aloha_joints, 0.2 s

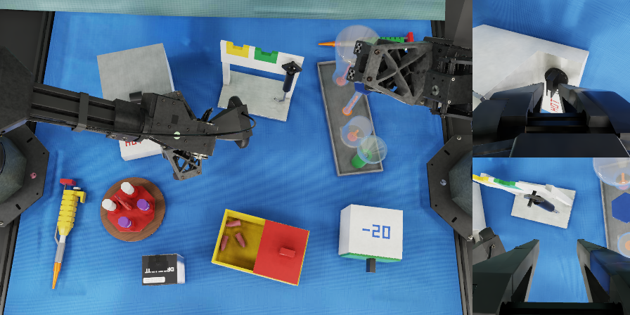R joints 5 -25 22 -37 78 101, 100 -179 311, 57 30 -77, 4 -94 -33, 28. L joints 3 23 15 20 78 -27, 86 141 51, 32 41 -85, -86 -25 -45, 16. Camera -180 4 819, 27 0 -96, 3 -100 1
[0.048, 0.401, 0.262, 0.350, 1.353, -0.466, 0.24, 0.081, -0.434, 0.382, -0.646, 1.356, 1.758, 0.42]

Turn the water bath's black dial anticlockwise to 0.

[0.045, 0.401, 0.242, 0.355, 1.359, -0.469, 0.23, 0.120, -0.425, 0.396, -0.647, 1.379, 1.802, 0.42]
